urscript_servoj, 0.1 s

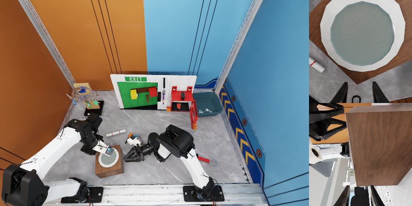R joints 46 129 43 84 -69 89, 155 91 80, -44 90 -2, -2 -3 -100, 31. L joints -18 73 57 -72 0 94, 191 244 120, 0 0 -100, -92 38 0, 39. Camera -123 -69 888, 64 0 -77, -1 -100 -1
servoj([0.8081, 2.2504, 0.7496, 1.4581, -1.2081, 1.5520]) # right
rq_move(172) # right
servoj([-0.3118, 1.2805, 0.9867, -1.2636, 0.0071, 1.6470]) # left
rq_move(150) # left

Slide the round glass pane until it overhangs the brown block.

servoj([0.8073, 2.2233, 0.7394, 1.4756, -1.1932, 1.5467]) # right
rq_move(173) # right
servoj([-0.3154, 1.2960, 0.9559, -1.2152, -0.0007, 1.7233]) # left
rq_move(147) # left
